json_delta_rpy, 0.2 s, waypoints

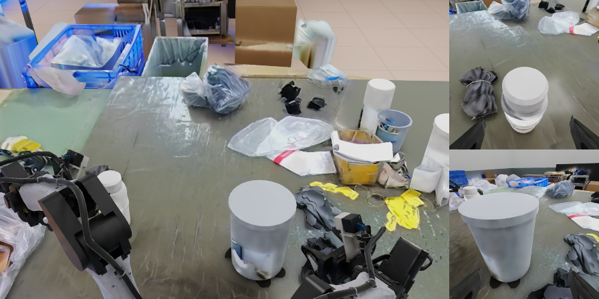R 257 -169 174, 77 62 -15, 62 -78 -1, 91. L 368 395 177, 82 -36 -44, -39 -92 2, 89. Camera -343 -8 856, 80 7 -59, 9 -100 0

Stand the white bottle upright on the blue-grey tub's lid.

{"right": {"position": {"x": 0.0, "y": 0.0, "z": -0.2}, "rotation": {"roll": -0.1, "pitch": 0.0, "yaw": -0.1}, "grip": 0.98}, "left": {"position": {"x": 0.4, "y": -1.2, "z": -0.1}, "rotation": {"roll": -0.3, "pitch": -0.2, "yaw": -0.3}}}
